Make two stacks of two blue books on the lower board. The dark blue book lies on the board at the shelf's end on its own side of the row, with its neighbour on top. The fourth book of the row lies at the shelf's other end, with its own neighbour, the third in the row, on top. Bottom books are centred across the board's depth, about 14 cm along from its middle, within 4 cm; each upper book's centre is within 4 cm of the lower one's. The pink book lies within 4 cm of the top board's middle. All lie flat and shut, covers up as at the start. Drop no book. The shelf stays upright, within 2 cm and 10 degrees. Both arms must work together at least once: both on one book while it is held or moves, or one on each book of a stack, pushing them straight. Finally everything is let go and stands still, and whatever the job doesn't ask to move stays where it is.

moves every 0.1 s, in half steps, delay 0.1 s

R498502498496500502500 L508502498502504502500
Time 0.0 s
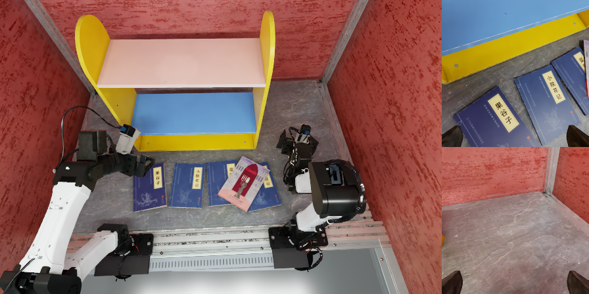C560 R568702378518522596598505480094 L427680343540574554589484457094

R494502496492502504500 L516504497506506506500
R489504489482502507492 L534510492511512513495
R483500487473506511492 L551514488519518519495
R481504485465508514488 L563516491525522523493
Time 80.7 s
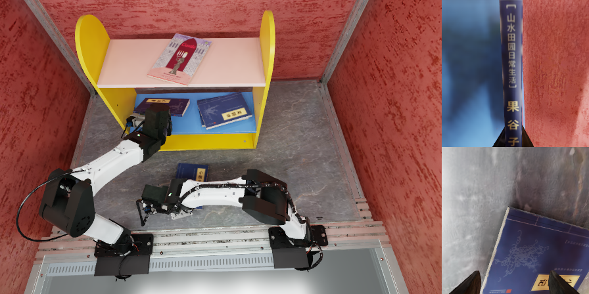C560 R456716314487595527475470592061 L439681391489546588506412547009

R496506504508490490500 L467498518508478500492
R496504502506494494500 L467502514506478500492
R494504502506496496500 L471502511506480502514
R494504502506498496500 L472500509506480502500
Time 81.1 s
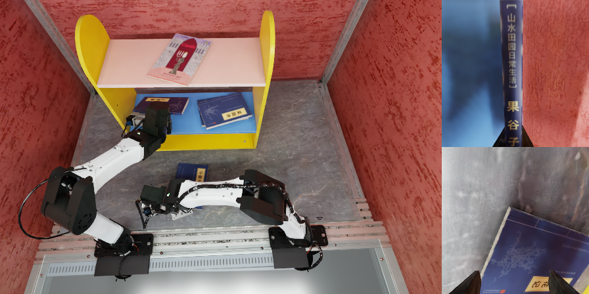C560 R455716315488595528469469590061 L438681392488546588505412547010

R494504500 L472502509506482502512
R496504500 L476494509506482500500
L476500507504482500509
L478512503502482502509
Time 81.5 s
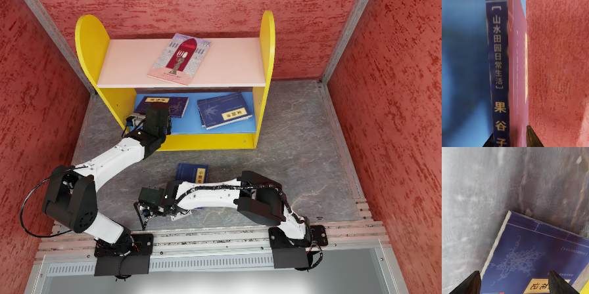C560 R455717315490595531468468589061 L437684392487549586505414550026

L478520501500482502506
L478528499500482502500
L480524495500484502500
L480522493502484502500
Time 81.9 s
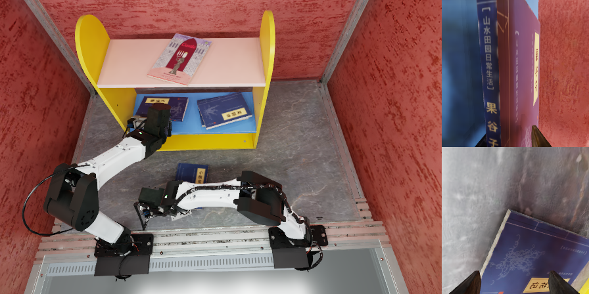C560 R455717315490595531468467589061 L437687392487552584505416553031

L481516473504490502500
L484510455506494502500
L489496429508500502500
L490496409506506504500
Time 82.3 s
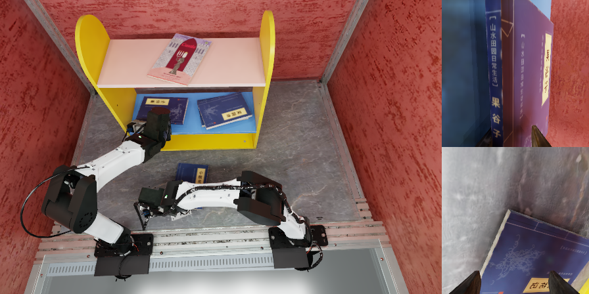C560 R455717315490595531468467589061 L436690386489554584505416555031

L496490412506508504500
L496484424508508506500
L492480454508502506500
L489484471508496506500
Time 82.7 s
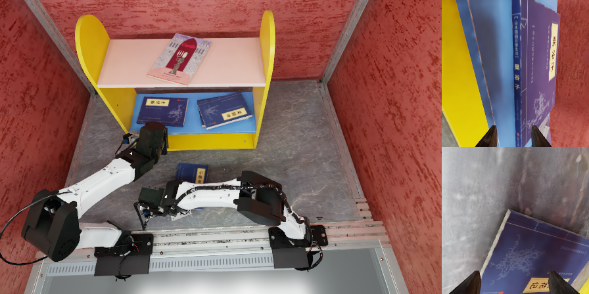C560 R455717315490595531468467589061 L438689374497554584508416554031

L487494487506492506500
L484502493504490508500
L484500495506490508500
L484498497506490506500
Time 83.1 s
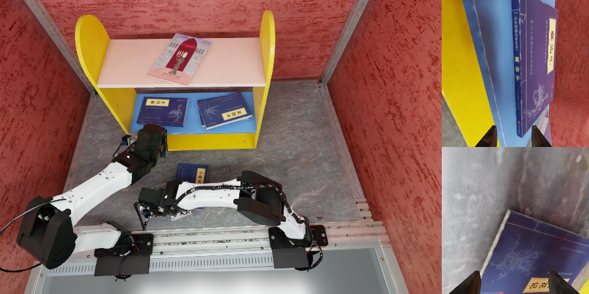C560 R455717315490595531468467589061 L438688372499554584510416554031

L484496499508490506500
L484496499508488506500
L484494499508488506500
L484486503510488504500
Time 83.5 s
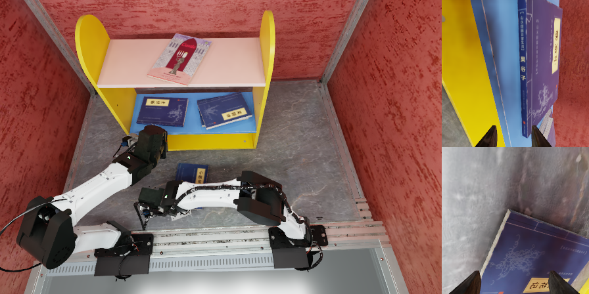C560 R455717315490595531468467589061 L438689371498555584511417555031

L484484505510490502500
L488488505508492500500
L494492504504496500500
L498498504
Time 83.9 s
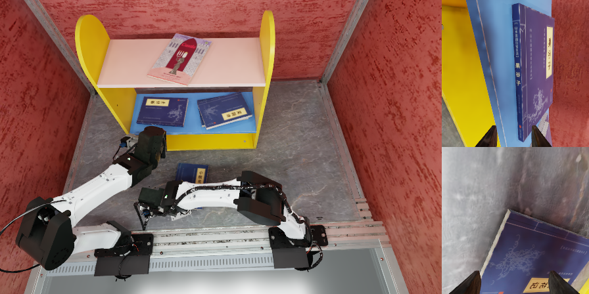C560 R455717315490595531468467589061 L436687371494551586510415551031

hold
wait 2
R500498500500502500500 L502502498500504500500
R500498498500504500500 L504500494500508500500
R502498496500508500500 L509500484500522500500
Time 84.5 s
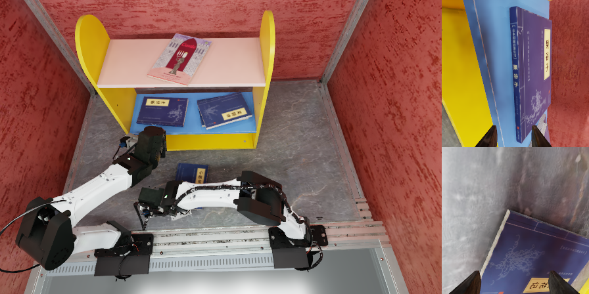C560 R454717315490595531468467589061 L436687371493551586510415551031

R504500496500510498500 L513498477502534498500
R504502494500508498500 L516496469504546498506
R504502494500506498500 L520494467504556498506
R504502496 L528498463504564498507
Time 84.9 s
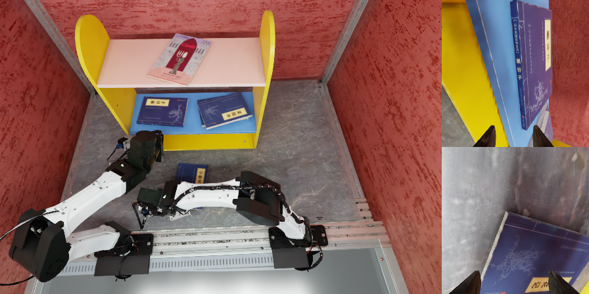C560 R454717315490595531472468590061 L436687368505550587516414548035

R504500498 L536502462506568498500
L540518458506570498505
L544530456506572498500
L542542454508574496505
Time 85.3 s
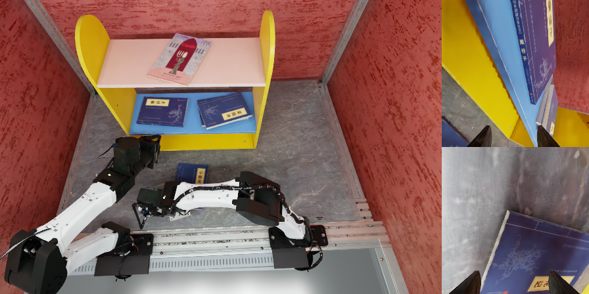C560 R455717314491595531473468591061 L437690362527549583527413542042

L544546452510574495500
L545546450512576495505
L547544450514576493500
L544544452516576493505
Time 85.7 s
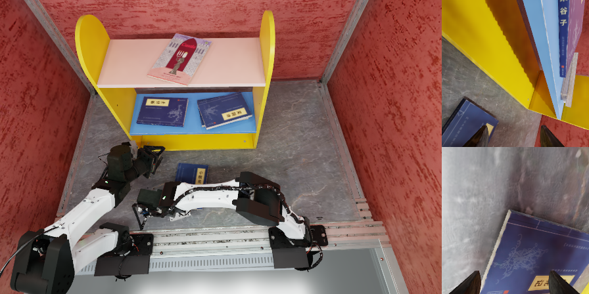C560 R455717314492595531473468591061 L439700356550549571537413534048

L543544450518576491500
L540540456520576491505
L538536460520574491500
L534524470520564491500
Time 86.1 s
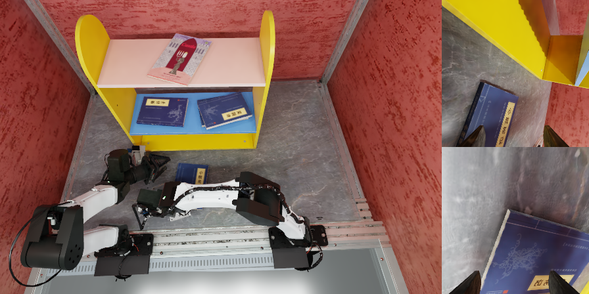C560 R455717314492595531473468591061 L442712350570548553544413521053

L527510477521554489500
L520488491521540489500
L516482497517528489500
L514482495510520491500
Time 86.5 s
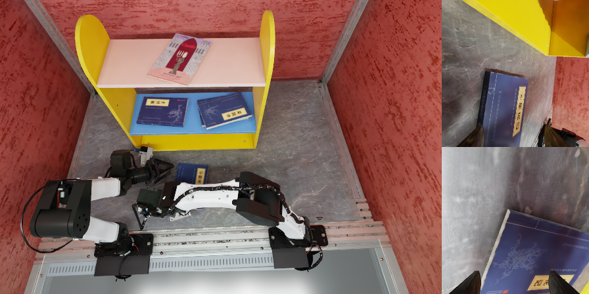C560 R455717314492595531473468591061 L444717347581544539546411507054

L510486493504514490500
L508488494502510492500
L506488494500510492500
L506488496500508492500
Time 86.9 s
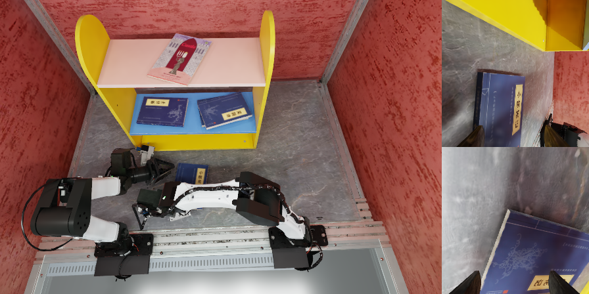C560 R455717314492595531473468591061 L445716347582543538545411502054

L506492496498508492500
L504498492496504494500
L502500494
L500500496
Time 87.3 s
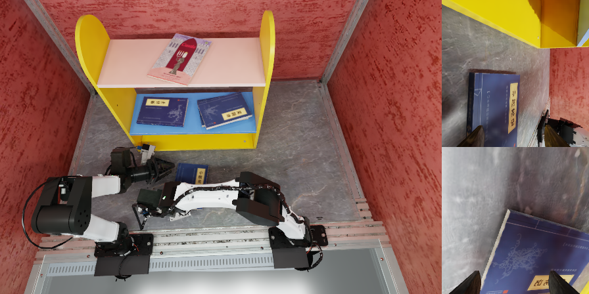C560 R455717314492595531473468591061 L446715347585540535543409499054

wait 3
R502504500 L500502500
R504510502500502500500 L502502504
R504520502 L504502504
R506532504 L504502506
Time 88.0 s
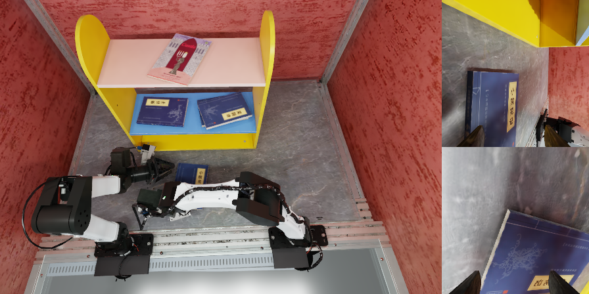C560 R455717314491595531473468591061 L446715347585539535542409500054

R508542502 L504502506
R510550502 L502500506
R510544500 L502500506
R508534500 L504500506
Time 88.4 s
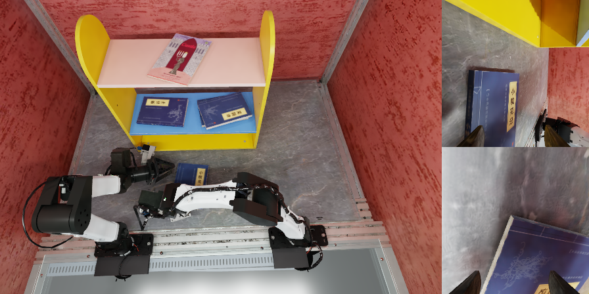C560 R454721314491595531473468591061 L446715347585539535541409501054

R508522502 L502498506
R508516506 L500498508
R511516517 L500498506
R515516525 L500500506
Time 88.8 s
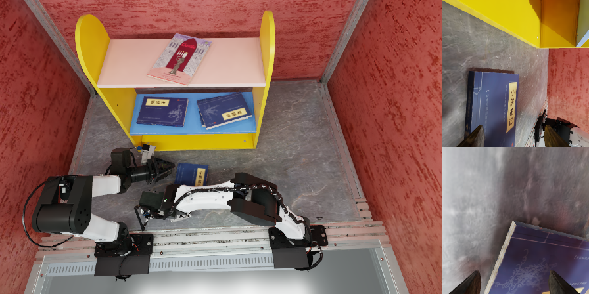C560 R454722314490594531474467591061 L446715347585539535541409501054

R522516541
R527516551
R529516554
R527512553
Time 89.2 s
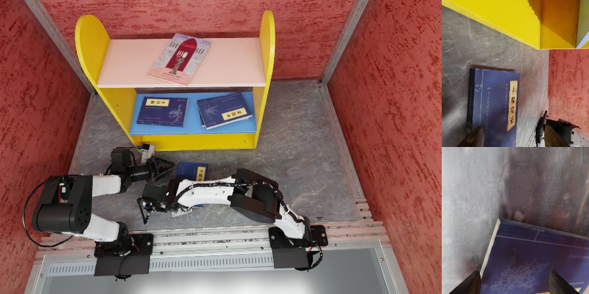C560 R455723321491594532475467591061 L446715348585539536542409501054

R529512554
R529512556
R527512551498494496500
R524512543498490496500
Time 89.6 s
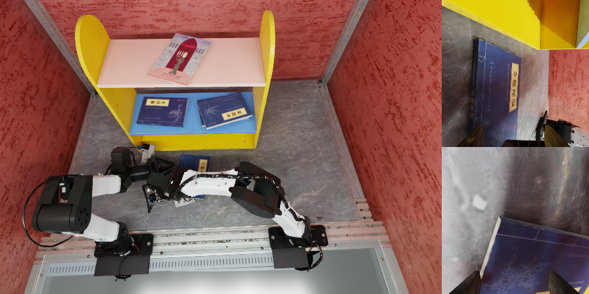C560 R457723329491594532475466591061 L446715348585540536542409501054

R520512531498482496500
R519512523500476496500
R517512515500480496500
R519512515502488496500
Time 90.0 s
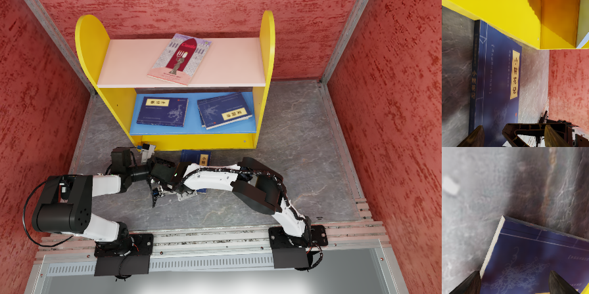C560 R457723333488594532467466588061 L446715348585540536542409501054

R521518517502496496500
R521522517
R523524517
R523528517
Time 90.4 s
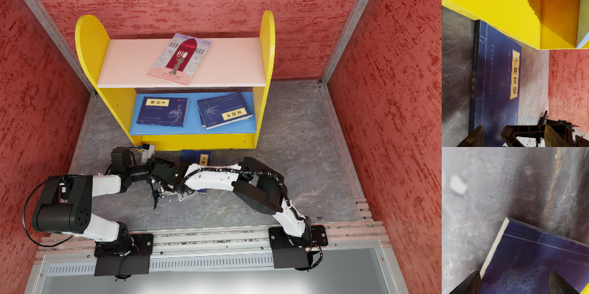C560 R457723333487594531465466587061 L446715348585540536542409501054

R523526519
R523526521
R525524527504504496500
R526520533506506496500
R526520535508506496500
R526520535508506496500
R526520537508506496500
R526520535508506496500
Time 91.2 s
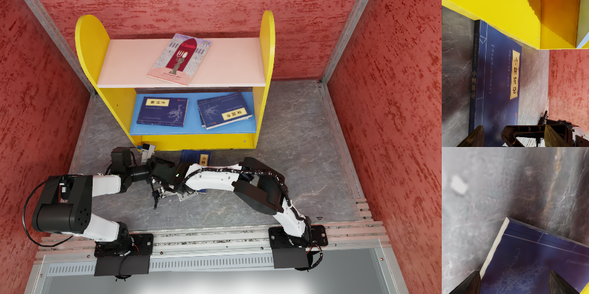C560 R457723333486594532464466587061 L446715348585540536542409501054

R526520535508506494500
R526520535508506494500
R526520535508506494500
R526520535508506494500
R526520537508506494500
R526520537508506494500
R524520531506506496500
R523518525504506496500
R517516511502504496500
R514516497498502496500
R510514491
R509514484496500496500
R511516487496500496500
R511520489496502496500
R511520489494502496500
R511522489494502496500
R511522489494500496500
R511522489494500496500
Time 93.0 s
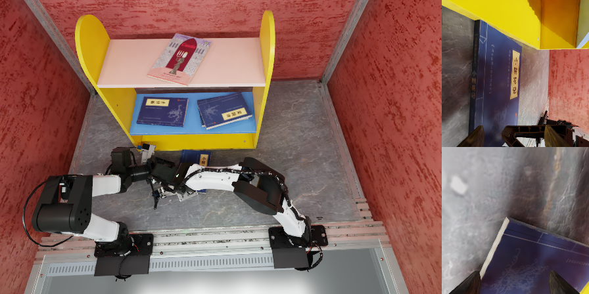C560 R457723333486594532465465587061 L446715348585540536542409501054

R512518493494500496500
R512514495494500496500
R512514501494500496500
R514514507494500496500
R516514505494500496500
R520514507494500496500
R528512509
R533510514
R539510518500500496500
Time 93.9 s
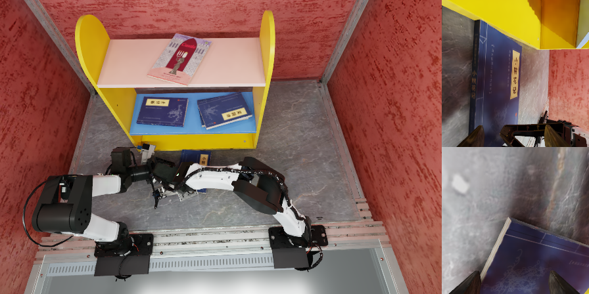C560 R458724333487595530464467588061 L446715348585540536542409501054

R533500522504502498500
R529496521
R529496523506502498500
R527496523506502498500
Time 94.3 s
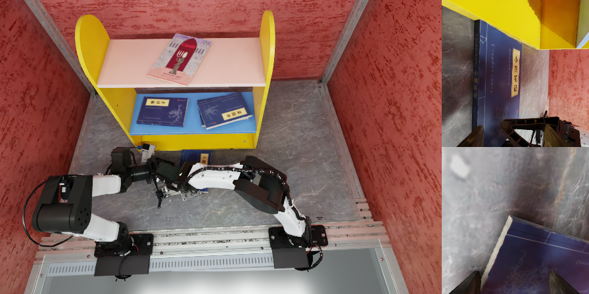C560 R460725333487595529464468588061 L446715348585540536542409501054

R527496521506502498500
R525496521504502496500
R525496521504504496500
R523496521504504496500
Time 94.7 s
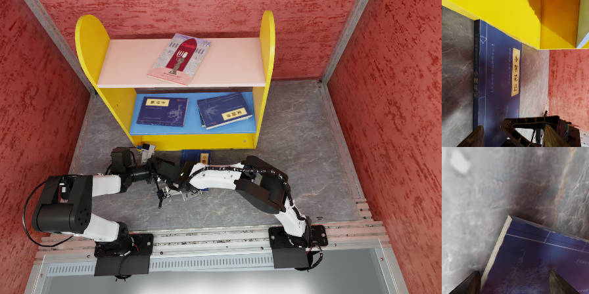C560 R461725334487595529464468588061 L446715348585540536542409501054

R523496521504504496500
R521496521504502496500
R515496517506502498500
R507496514506502500500
R505496512506502498500
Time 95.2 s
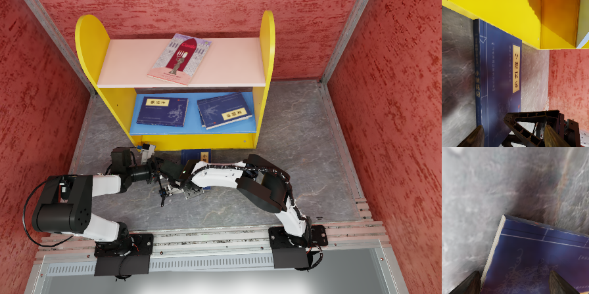C560 R463725335488595529464469588061 L446715348585540536542409501054

R505496512506502498500
R505496512506502498500
R505496516508502498500 L504500500
R505498520508502498500 L506500500
R507498526510504498500 L512502503
R508498532512504499500 L514502505
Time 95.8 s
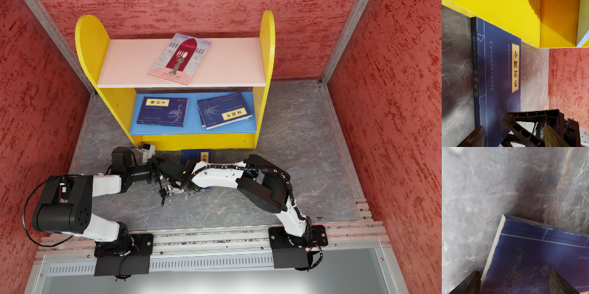C560 R463725335487595529464469588061 L447715348585539535542409500054

R508498534514506499500 L512504507
R508498536514506499500 L506504506
R508498536514506499500 L500504506
R508498536514506497500 L496504504
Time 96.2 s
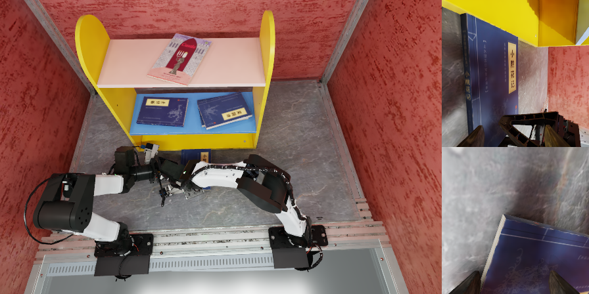C560 R463725335487595529464469588061 L449715348586539534541409499054

R508498536514506497500 L496506502
R508498536514506499500 L496506502
R508498536514506499500 L496506502
R508498536514506499500 L496506500
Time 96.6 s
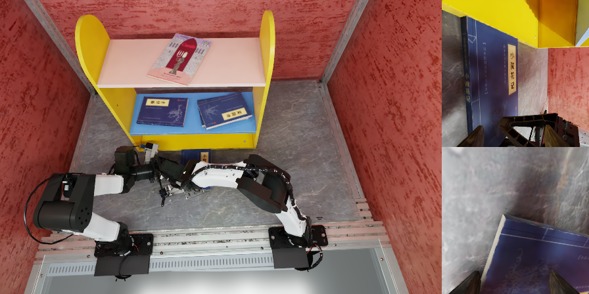C560 R463725335487595529464469588061 L449714349585539535542409499054

R508498536514506499500 L498506498
R508498536514506497500 L498506496
R508498536514506497500 L498504496
R508498536514506497500 L500502496
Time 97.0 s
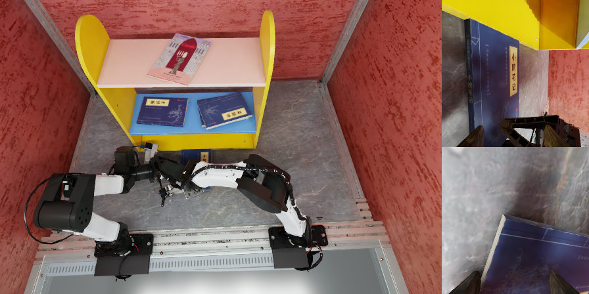C560 R463725335487595529464468588061 L449715349585539536542409500054

R508498536514506499500
R508498536514506497500
R508496536514506499500
R506494536514506499500
R506488536514506499500
R504480538514506499500
R504474538514506499500
R502466538516506501500
R502452540516506501500
R502436540516506501500
R500416542516506503500
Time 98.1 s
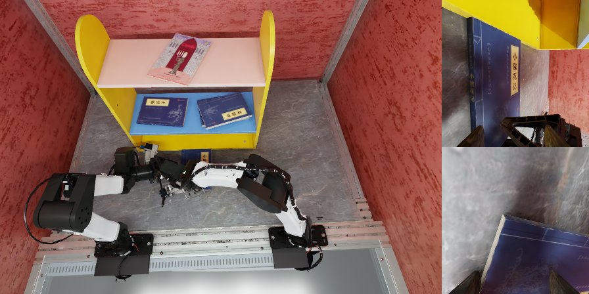C560 R463725335488595529464469588061 L448715348585540536542409501054

R492398544518506505500
R490390546518506507500
R492394546518506509500
R492414544518504509500
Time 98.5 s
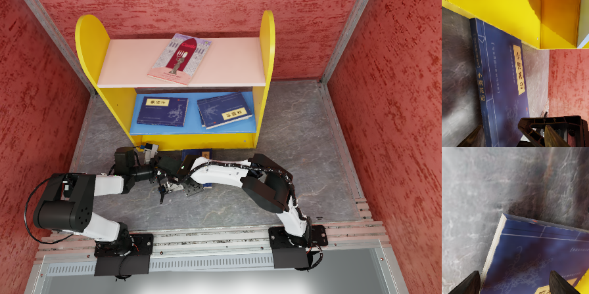C560 R464717335491595528463470588062 L448715348585540536542409501054

R490430542518504509500
R490444540518504509500
R488452537518504509500
R488454537518504509500
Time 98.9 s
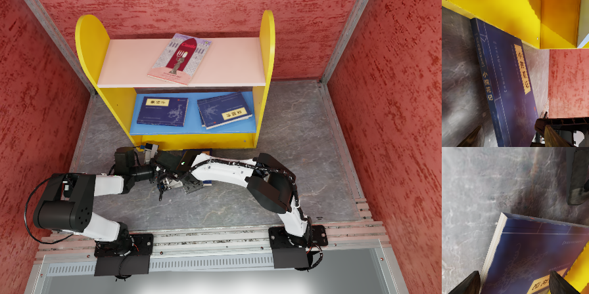C560 R464713336490595529463470588062 L448715348585540536542409501054

R488454537518504509500
R488454537518504509500
R488454537518504509500
R488454537518504509500
R488456537518504509500
R488454537518504509500 L500508500500500498500
R488454537518504509500 L502514500500500494500
R488454537518504509500 L502526502501500488500
R488454537518504509500 L504536504501502482500
R488454537518504509500 L510526508505502482500
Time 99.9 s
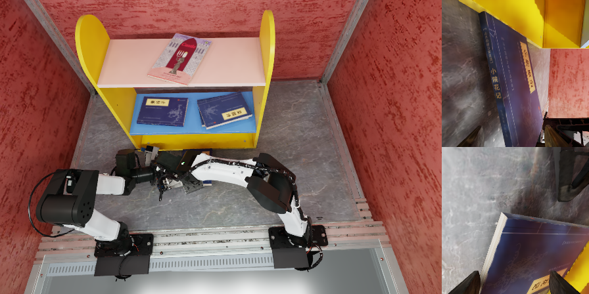C560 R464713336490595529463470588062 L449719347585539535540409504054

R488454537518504509500 L515508511511502483500
R488454537518504509500 L531488516515502487500
R488454537518504509500 L543488512512502491500
R488454537518506509500 L560488511508500494500
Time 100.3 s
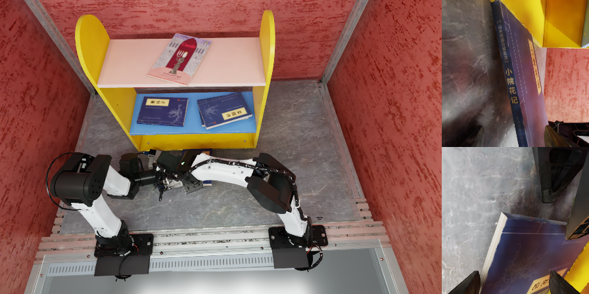C560 R464713336490595529463470588062 L452723347588533534534406504054

R488454537518506509500 L561490515508496496500
R488454537518504509500 L549492520506492498500
R488454537518504509500 L535494524506490498500
R486456537518504509500 L517490525508490494484
